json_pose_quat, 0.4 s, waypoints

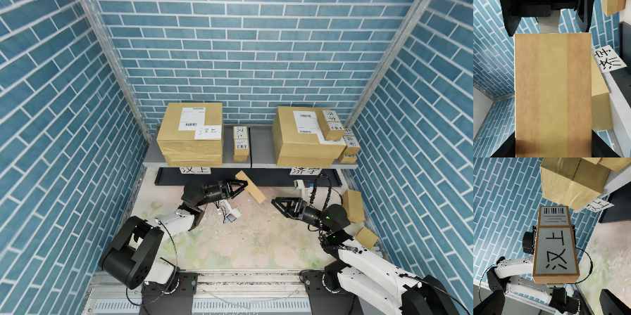R 215 -84 257, 38 92 11, 39 -5 -92, 87. L 274 28 272, 23 -96 15, 39 -4 -92, 55. Camera -103 70 881, 64 -2 -77, -1 -100 2
{"right": {"position": [0.215, -0.084, 0.257], "rotation": [0.688, -0.667, 0.000, -0.287], "gripper": 0.087}, "left": {"position": [0.274, 0.028, 0.272], "rotation": [0.231, 0.046, 0.651, -0.721], "gripper": 0.055}}

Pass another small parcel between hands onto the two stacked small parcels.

{"right": {"position": [0.227, -0.069, 0.265], "rotation": [0.690, -0.650, 0.007, -0.318], "gripper": 0.088}, "left": {"position": [0.275, 0.029, 0.275], "rotation": [0.238, 0.044, 0.648, -0.722], "gripper": 0.016}}
